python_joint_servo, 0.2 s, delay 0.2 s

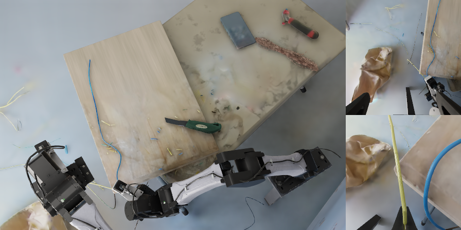R joints 76 142 101 -15 28 36, 217 227 -25, 57 35 -75, 52 -86 -1, 1. L joints 13 76 99 -84 7 11, 275 358 312, 48 1 -88, 1 -100 0, 92. Camera -113 252 1415, 33 -19 -92, -51 -86 0
right.servo_j([1.319, 2.483, 1.770, -0.269, 0.481, 0.625])
right.gripper.move(0.001)
left.servo_j([0.229, 1.332, 1.723, -1.462, 0.113, 0.189])
left.gripper.move(0.092)

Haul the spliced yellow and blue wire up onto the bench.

right.servo_j([1.234, 2.336, 2.004, -0.776, 0.412, 0.650])
right.gripper.move(0.000)
